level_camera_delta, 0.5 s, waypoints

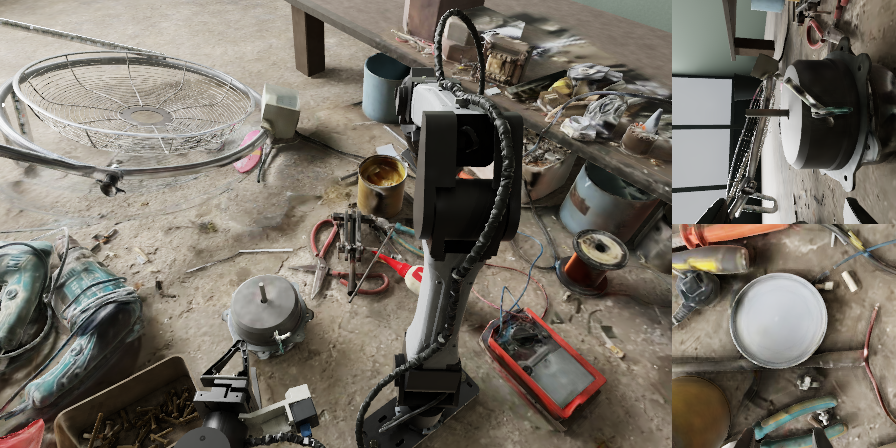R 197 564 609, 36 90 24, 50 3 -87, 30. L -130 583 261, 9 17 98, 8 98 -17, 63. Camera 702, 0 74 67, 100 0 0

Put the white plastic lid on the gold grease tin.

R515506495496510497499 L500509499496501503499
